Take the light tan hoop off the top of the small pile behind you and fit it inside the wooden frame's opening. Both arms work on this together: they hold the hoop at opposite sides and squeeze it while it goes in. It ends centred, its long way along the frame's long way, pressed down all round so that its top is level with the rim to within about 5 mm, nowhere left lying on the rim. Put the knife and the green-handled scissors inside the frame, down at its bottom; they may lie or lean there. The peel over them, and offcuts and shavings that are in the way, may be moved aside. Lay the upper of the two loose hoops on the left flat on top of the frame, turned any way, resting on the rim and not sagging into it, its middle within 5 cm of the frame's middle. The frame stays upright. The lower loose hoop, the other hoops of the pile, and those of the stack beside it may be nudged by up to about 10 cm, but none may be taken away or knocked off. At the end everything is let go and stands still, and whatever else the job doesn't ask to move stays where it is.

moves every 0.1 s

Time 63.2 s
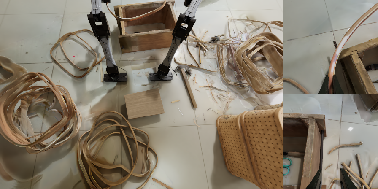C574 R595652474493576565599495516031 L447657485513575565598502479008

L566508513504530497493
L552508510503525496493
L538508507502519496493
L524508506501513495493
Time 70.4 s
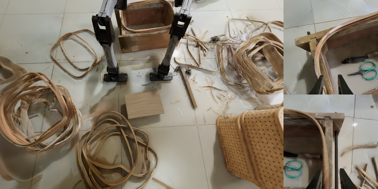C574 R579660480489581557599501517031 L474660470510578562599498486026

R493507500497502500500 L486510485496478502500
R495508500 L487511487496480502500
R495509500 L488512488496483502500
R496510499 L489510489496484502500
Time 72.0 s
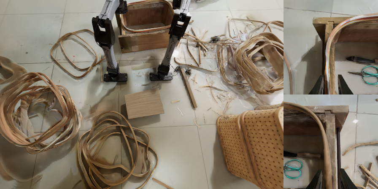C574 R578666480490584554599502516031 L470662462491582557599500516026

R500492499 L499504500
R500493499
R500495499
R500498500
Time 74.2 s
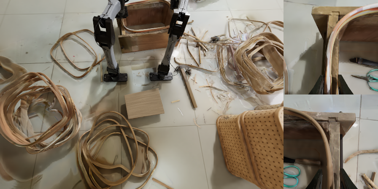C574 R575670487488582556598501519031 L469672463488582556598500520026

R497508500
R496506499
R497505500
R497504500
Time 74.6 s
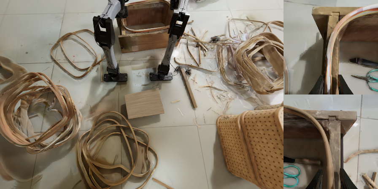C574 R574671487488582556598501519031 L469672463488582556598500521026

R497503500
R498503500
R498502500
hold
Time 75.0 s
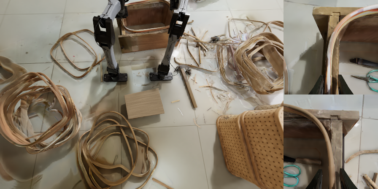C574 R574671487487582555598502520031 L469672463488582556598500521026

hold
hold
R500501501499500500469 L500501500500500500474
R500501500499500499469 L500501500500500500474
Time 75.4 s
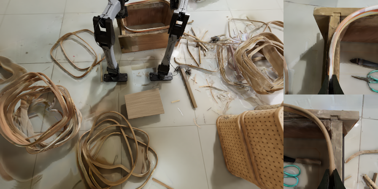C574 R574671487487582555598501521007 L468672463487582556598501521007

R500501501500500500492 L501501500500500499493
R501501501500500500495 L500501499500500499495
R501501500499500500495 L500501499500500499495
R501501500499500500495 L500501499499500500495
R501500501 L500500499
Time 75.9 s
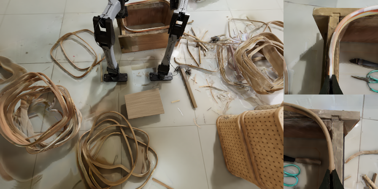C574 R574671487487582555598501522006 L469672463487582556598500521006

R501498501 L500498499
R503497497500502500495 L500496499500501500495
R504497493 L501495499500502500495
R507497487499505501495 L503494500500504500495
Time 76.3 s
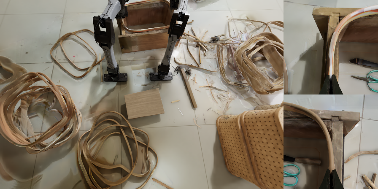C574 R574671487487583555598501522006 L469672463488582556598500521006

R509495481499507501495 L505494500500505500495
R501494481500508501495 L512494501500503500495
R493494484500508501495 L518494502500501500495
R486494489500508501495 L524494504500499500495
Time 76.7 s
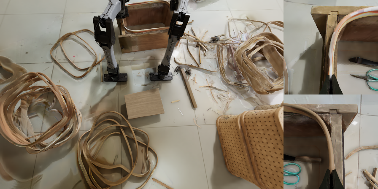C574 R574671483491583555599500516006 L470671463487582556598501521006

R482493493500508500495 L527494507501499499495
R480493495500505501495 L523495508
R477493495500504501495 L523495507501501499495
R475494495500503502495 L525495507501501500495
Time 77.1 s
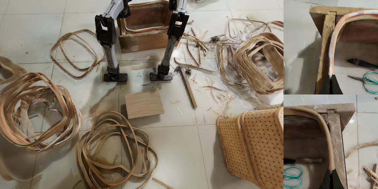C574 R573671483496583555600499509006 L473671463484582555596501527006

R474494494 L527495507
R473493494501500501495 L527495506501503499495
R474493494 L525495505501504499495
R473493494501498502495 L527495505501505499495
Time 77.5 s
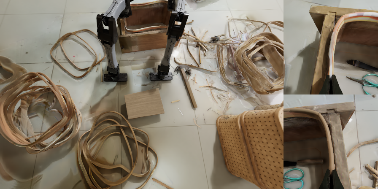C574 R571672483499583555600499503006 L474671464480582554595502531006

R471493494501498502495 L529495506501505498495
R470493494501497502495 L530495506501505498495
R471492494501496502495 L529495505501506498495
R473493494501495502495 L527495504501506497495
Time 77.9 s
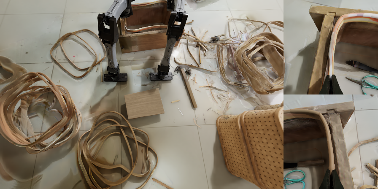C574 R570672483501583555600499500006 L475672465478582553594504533006

R473493494501494502495 L526495504501507497495
R473493494501494502495 L526495504501507497495
R473493495501494502495 L526495504501507497495
R474493495501494502495 L526494504501508497495
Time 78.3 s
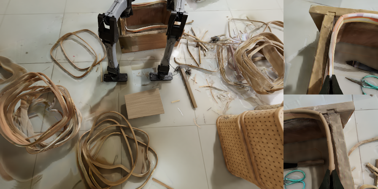C574 R570671483502583555600498500006 L475672465478582553594504533006

R474493495501494502495 L526494504501508497495
R474493494501494502495 L526494504502508497495
R472489494502494506495 L530490503504508493495
R470486493504495509495 L534486502506509490495
R472486491505496510495 L536486503507510490495
R474487488506496511495 L537486503507511489495
R472490489505495511495 L535486501506511490495
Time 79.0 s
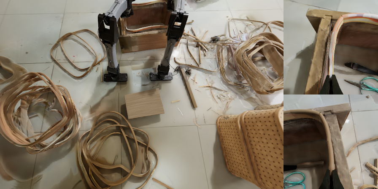C574 R571671482504581558600498496006 L476672466479580557595502532006

R470491490505494511495 L534487500506510490495
R469492492504492511495 L532488498506509490495
R469493492504492510495 L532488496505508490495
R469492490504491510495 L532487493505508490495
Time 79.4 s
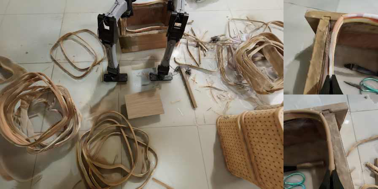C574 R572671481504580560600499495006 L477672466480578559595502531006

R469491488503491510495 L532486492505508490495
R470489489503491509495 L533485491504508490495
R470489490503491509495 L533484493504507490495
R470491492503491509495 L533486495504508490495
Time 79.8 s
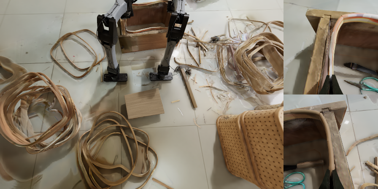C574 R572671480504579561600499495006 L477672465479578560595501531006

R469492493502491509495 L532487496503507490495
R470493493502491509495 L532488496503508490495
R470493493502491509495 L532488496503508490495
R470493493502491509495 L532488496503508490495
R470493493502491509495 L532488496503508490495
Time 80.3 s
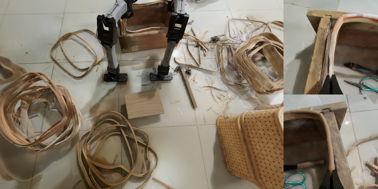C574 R572671480503579561600500495006 L477672465479577560595501531006

R470493493501491509495 L532488497503508490495
R470493493501491509495 L532488497503508490495
R471490495502491509495 L533487497503508489495
R471488497503491509495 L534486497503508488495
R471489498502491510495 L534486497503508487495
R471491500501492511495 L535486496503508487495
R470494500500492510495 L534490499501507487495
R469497501499491509495 L532494502499507487495
R468501502499491509495 L532496504499507488495
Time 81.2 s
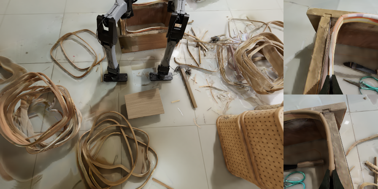C574 R572670479504579561600499495006 L477672464480578559595501531006

R466503502498491509495 L532497505499507488495
R465506502497491509495 L532499505498507488495
R464507502496491509495 L531499505497507487495
R463507502497491509495 L531499505497507488495
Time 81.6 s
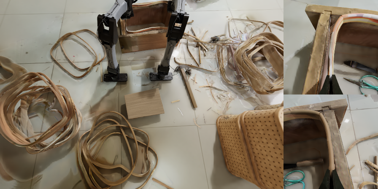C574 R572671480504581558600499495006 L477673464480580556595501532006

R463507502497491509495 L531499505497507487495
R464508501497491509495 L531499505498507487495
R464506501497491509495 L531498505499507487495
R464505501498491509495 L531496505499507488495
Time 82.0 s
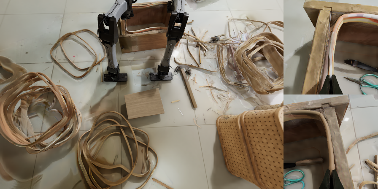C574 R572672480504582557600498496006 L477674464481582554595501532006

R464504501498491509495 L532495505500507488495
R465504501499491510495 L532495505501507488495
R465504501499491510495 L532495505501507488495
R464504501499491510495 L532495505501507488495
R464504501499491510495 L532495505501507488495
R464504501499491510495 L532495505501507488495
R465508499498491509495 L532493505501506488495
R465511499497491509495 L533492505502506487495
R465514498496491509495 L533490506502506487495
R465515498496491509495 L533490506502506487495
R466517498496491510495 L533490506502506487495
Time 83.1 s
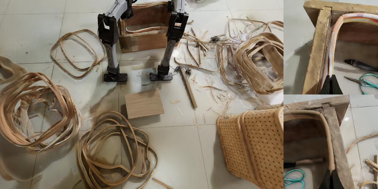C574 R572672480504582556600498496006 L477674464481582554595502532006

R467520497496492511495 L533490505502506487495
R468521497496492511495 L533491505502506487495
R469521497495492511495 L533491505502506487495
R469520496495492511495 L534490506502506487495
